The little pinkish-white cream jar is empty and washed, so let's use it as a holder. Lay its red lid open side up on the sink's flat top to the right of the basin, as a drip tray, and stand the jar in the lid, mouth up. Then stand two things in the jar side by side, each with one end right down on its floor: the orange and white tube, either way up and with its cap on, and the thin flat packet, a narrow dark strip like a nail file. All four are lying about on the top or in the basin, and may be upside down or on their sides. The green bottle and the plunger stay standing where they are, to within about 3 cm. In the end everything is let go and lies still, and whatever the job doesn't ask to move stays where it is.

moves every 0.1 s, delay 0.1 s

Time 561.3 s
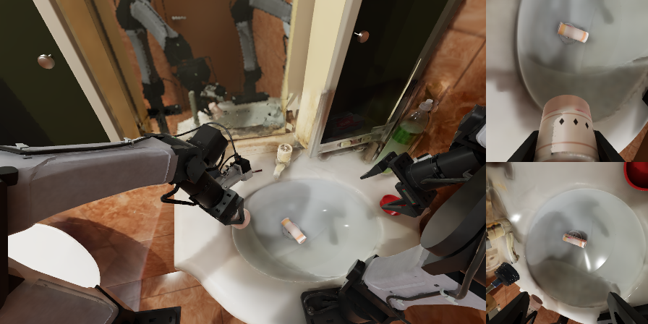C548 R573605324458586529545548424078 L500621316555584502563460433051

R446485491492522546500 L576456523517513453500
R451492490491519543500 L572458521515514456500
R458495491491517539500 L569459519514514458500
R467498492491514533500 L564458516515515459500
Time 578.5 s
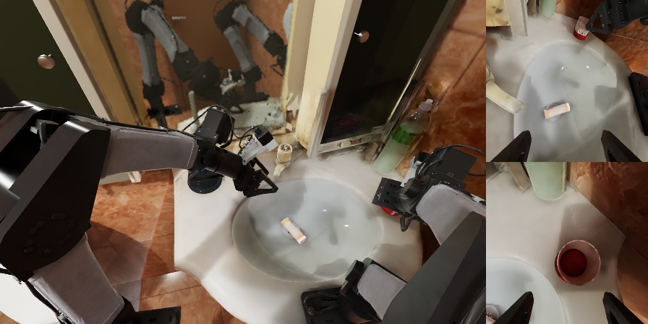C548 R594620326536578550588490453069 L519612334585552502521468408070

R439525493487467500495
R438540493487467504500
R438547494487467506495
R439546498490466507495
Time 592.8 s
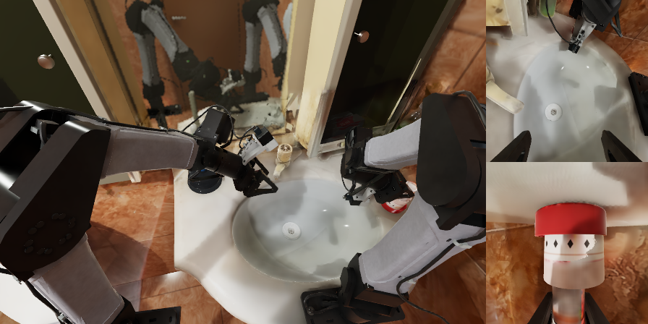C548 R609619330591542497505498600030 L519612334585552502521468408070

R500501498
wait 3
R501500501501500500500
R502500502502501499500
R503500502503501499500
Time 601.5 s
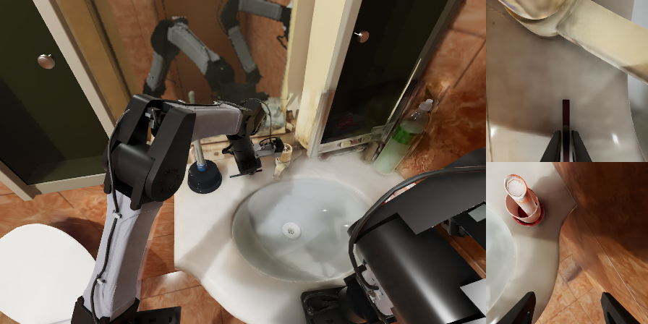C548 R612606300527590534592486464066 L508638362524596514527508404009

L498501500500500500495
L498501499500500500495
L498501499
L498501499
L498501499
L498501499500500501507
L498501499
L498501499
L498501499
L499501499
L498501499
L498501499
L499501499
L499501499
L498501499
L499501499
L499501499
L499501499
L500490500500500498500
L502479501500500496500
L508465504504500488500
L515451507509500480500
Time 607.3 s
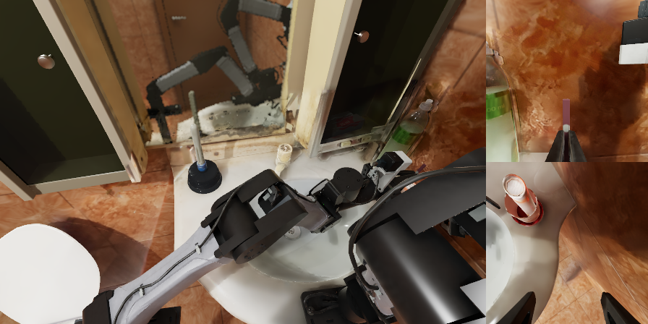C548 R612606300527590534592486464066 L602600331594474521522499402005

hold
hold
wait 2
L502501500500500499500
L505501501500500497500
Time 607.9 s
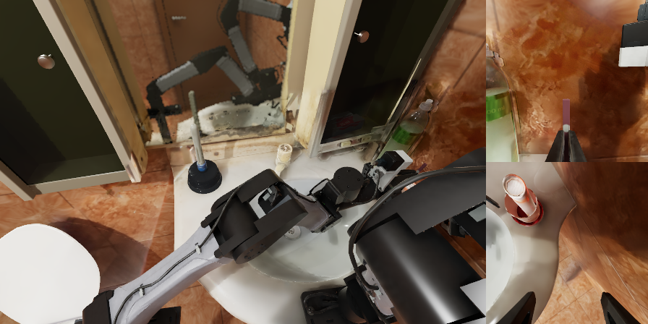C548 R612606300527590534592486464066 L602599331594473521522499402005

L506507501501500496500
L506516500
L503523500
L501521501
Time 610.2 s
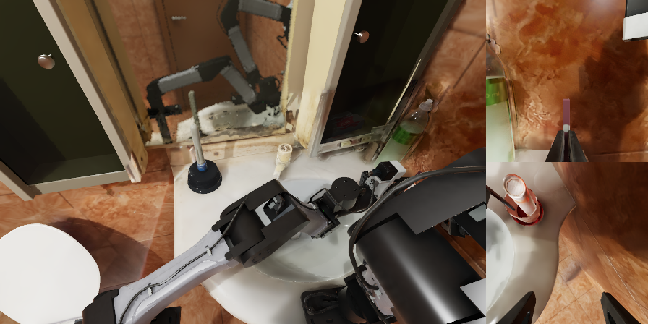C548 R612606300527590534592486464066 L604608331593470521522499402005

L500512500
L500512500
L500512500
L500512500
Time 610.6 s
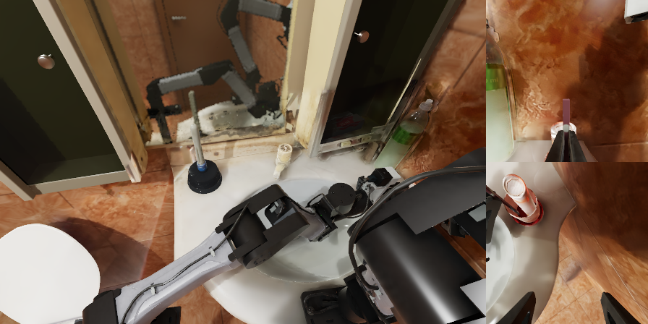C548 R612606300527590534592486464066 L604613331593470521522499402005

L501510500
L501508501
L501503501
hold
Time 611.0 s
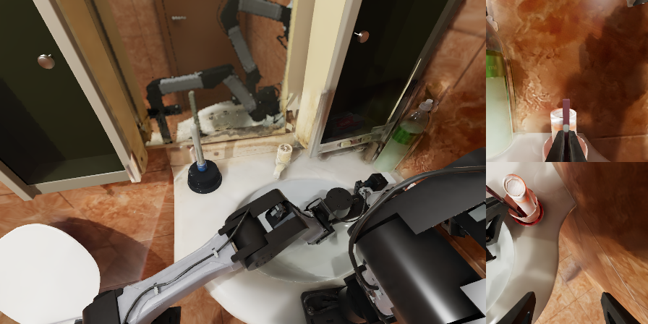C548 R612606300527590534592486464066 L604618331593470521522499402005

L500497500
L500497500
L500497500
L500498500
L500498500
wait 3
L500499500500500500528
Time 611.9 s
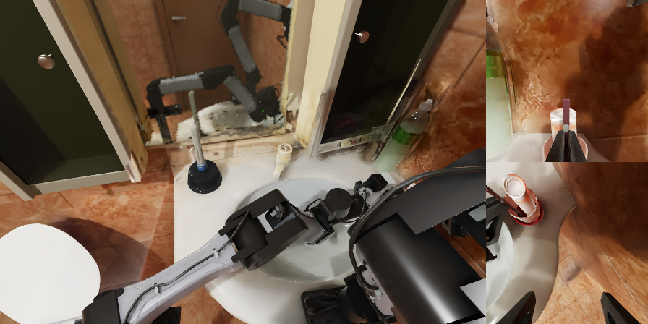C548 R612606300527590534592486464066 L604617331593469521522499402005

L500499501500500500528
L500499500500500500516
hold
hold
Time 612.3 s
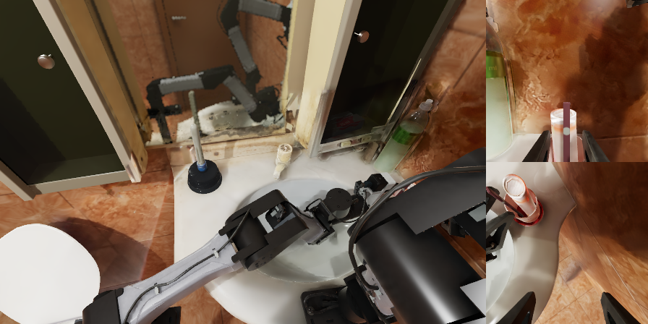C548 R612606300527590534592486464066 L604617331593469521522499402033

hold
L495494500
L489488500501500498500
L481481497
L475467495502501497500
L469448496503501495500
L465431497504502493500
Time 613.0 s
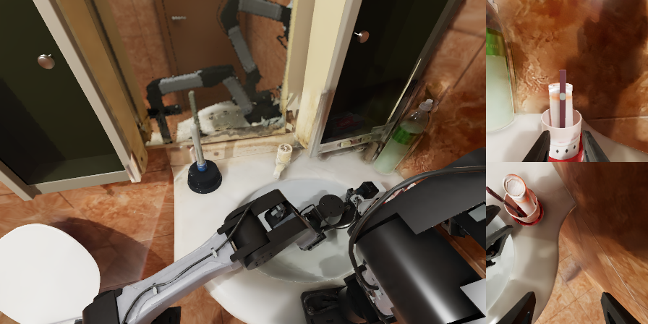C548 R612606300527590534592486464066 L598623328594475522522497402033

L463431502504501493500
L463441504503501494500
L469456504502501496500
L474469502
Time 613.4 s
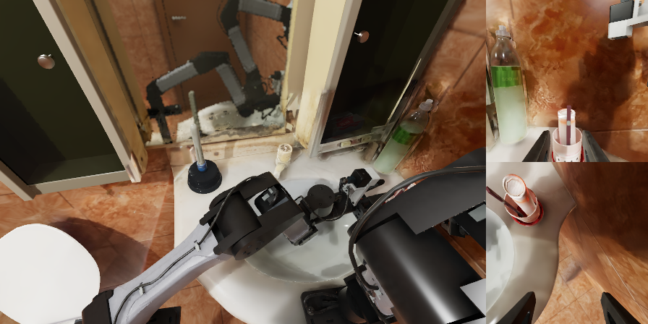C548 R612606300527590534592486464066 L588608330593471523524498403033

L483476500
L489477499502502498500
L493476499502502498500
L494476499502502498500
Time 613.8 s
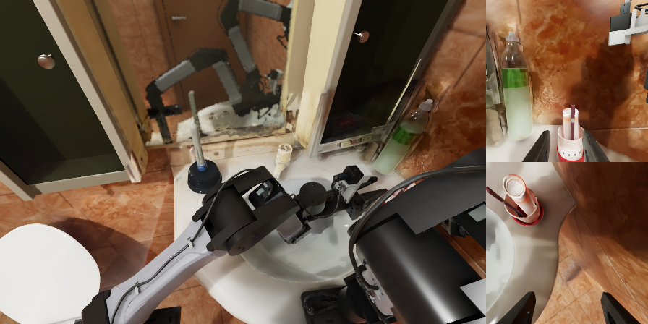C548 R612606300527590534592486464066 L586609330593472523524498403033

L494476499502502498500
L494476499502502498500
L495477500502501498500
L497484501
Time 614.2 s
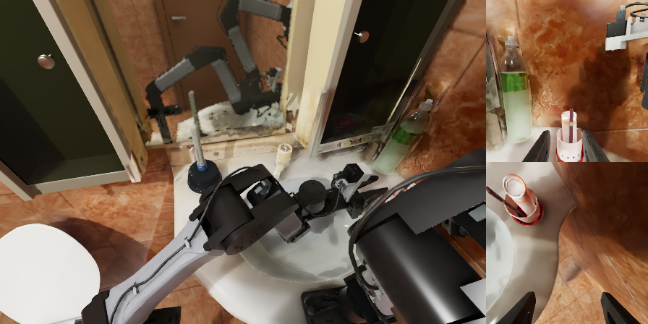C548 R612606300527590534592486464066 L585604329593470522522499403033

L498495500
L500505500
L500508500
L500506500
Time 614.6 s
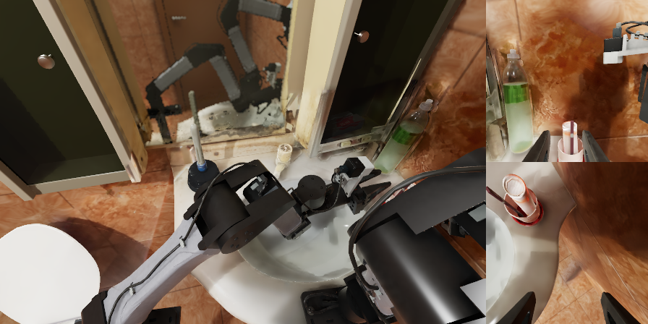C548 R612606300527590534592486464066 L584601329593469521522499402033

L500505501
L500505500
L501504501
L501505501
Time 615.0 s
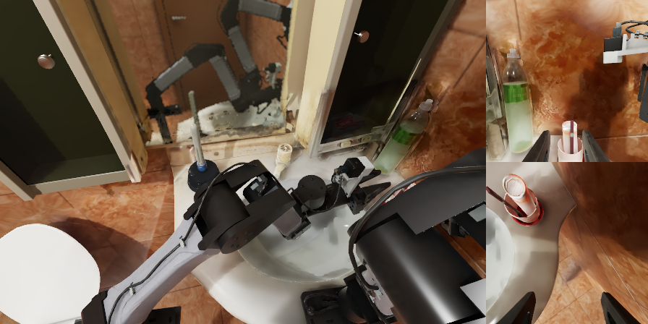C548 R612606300527590534592486464066 L584601329593469521522499402033

L501504501
L501504501
L501504500
L501504500
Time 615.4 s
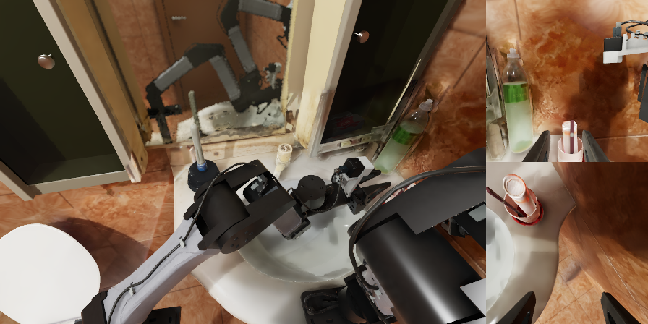C548 R612606300527590534592486464066 L584601329593469521522499402033

L501504500
L501504500
L501504500
L501504500
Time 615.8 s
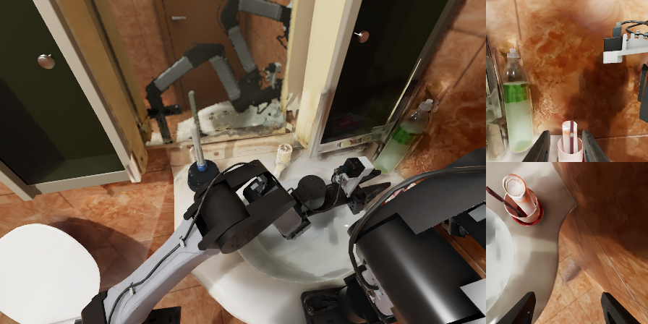C548 R612606300527590534592486464066 L584601329593469521522499402033

L501504500
L500503500
L501503500
L500504500
done
